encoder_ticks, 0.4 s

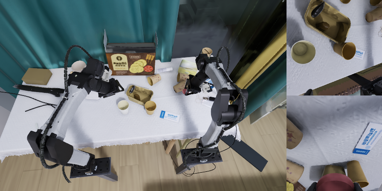R joints -5 102 88 -75 -20 97, 335 -272 157, 4 33 -94, -98 19 2, 41. L joints -21 85 88 -64 22 -29, 304 113 266, 28 -51 -81, -5 -85 52, 55. Camera -146 13 914, 53 -3 -84, -10 -100 -2
1992,3211,3049,1196,1825,3149,41,1807,3019,3052,1317,2299,1723,55

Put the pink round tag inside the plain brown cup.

2063,3169,3026,1209,1733,3122,36,1742,3073,3009,1477,2384,1603,41
